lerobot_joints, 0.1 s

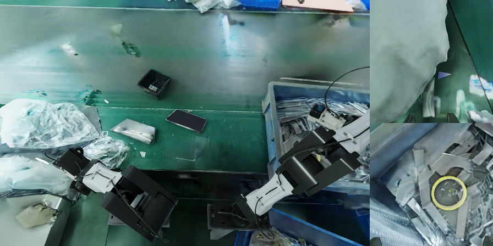R joints -58 102 103 -90 -13 -107, 204 -422 210, 20 13 -97, 75 -65 7, 92. L joints 60 61 19 -18 -5 -8, 103 384 31, 17 48 -86, 94 -34 -1, 30. Camera -132 13 835, 52 2 -85, 4 -100 0
{"right_j1.pos": -58.1, "right_j2.pos": 102.4, "right_j3.pos": 102.8, "right_j4.pos": -90.4, "right_j5.pos": -13.5, "right_j6.pos": -107.3, "right_grip.pos": 99, "left_j1.pos": 60.3, "left_j2.pos": 61.5, "left_j3.pos": 19.4, "left_j4.pos": -18.0, "left_j5.pos": -5.3, "left_j6.pos": -8.3, "left_grip.pos": 33}

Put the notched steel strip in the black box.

{"right_j1.pos": -58.1, "right_j2.pos": 102.4, "right_j3.pos": 102.8, "right_j4.pos": -90.4, "right_j5.pos": -13.5, "right_j6.pos": -107.3, "right_grip.pos": 100, "left_j1.pos": 60.6, "left_j2.pos": 64.3, "left_j3.pos": 18.4, "left_j4.pos": -15.4, "left_j5.pos": -5.3, "left_j6.pos": -9.1, "left_grip.pos": 32}
